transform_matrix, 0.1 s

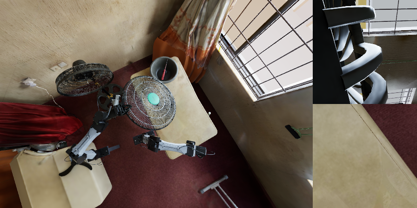R -193 -582 169, -11 -20 -97, -87 49 0, 45. L 225 -250 444, 4 -99 11, -1 11 99, 17. Camera 14 -366 1270, 20 -7 -98, -33 -94 0
right matrix: -0.482 -0.870 -0.107 -0.193 -0.848 0.493 -0.196 -0.582 0.223 -0.003 -0.975 0.169; gripper: 0.045
left matrix: 0.999 -0.012 0.040 0.225 0.041 0.110 -0.993 -0.250 0.008 0.994 0.111 0.444; gripper: 0.017

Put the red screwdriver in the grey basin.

right matrix: -0.502 -0.857 -0.118 -0.209 -0.833 0.515 -0.202 -0.581 0.234 -0.003 -0.972 0.174; gripper: 0.046
left matrix: 1.000 0.009 0.025 0.199 0.024 0.141 -0.990 -0.310 -0.012 0.990 0.141 0.402; gripper: 0.000
